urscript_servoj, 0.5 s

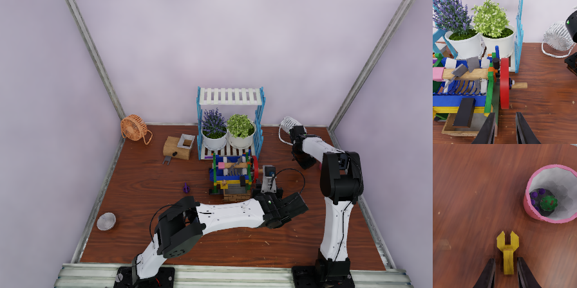R joints 1 129 95 -44 29 67, 471 -375 22, 20 -48 -85, -93 -36 -1, 25. L joints -72 120 96 -36 -64 -54, 284 -107 176, 92 4 -39, 3 -100 -4, 24. Camera -115 58 882, 64 0 -77, 0 -100 0
servoj([0.0161, 2.2455, 1.6501, -0.7595, 0.5002, 1.1735]) # right
rq_move(185) # right
servoj([-1.2602, 2.0896, 1.6832, -0.6218, -1.1093, -0.9414]) # left
rq_move(190) # left

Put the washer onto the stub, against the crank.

servoj([0.0128, 2.2468, 1.6410, -0.7604, 0.4849, 1.1694]) # right
servoj([-1.2602, 2.0896, 1.6833, -0.6218, -1.1077, -0.9414]) # left
rq_move(192) # left
